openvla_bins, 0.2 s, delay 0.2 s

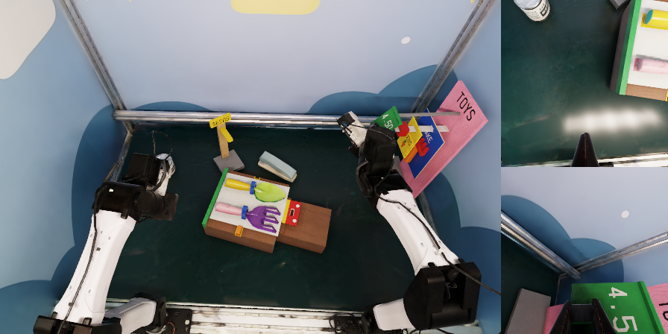R 348 -108 846, 32 -63 70, 54 -48 -69, 18. L -231 110 808, 6 21 98, 99 11 -8, 0. Camera 963, -1 -56 -83

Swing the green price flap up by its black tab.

122 122 120 128 100 148 32 128 128 128 128 128 128 0
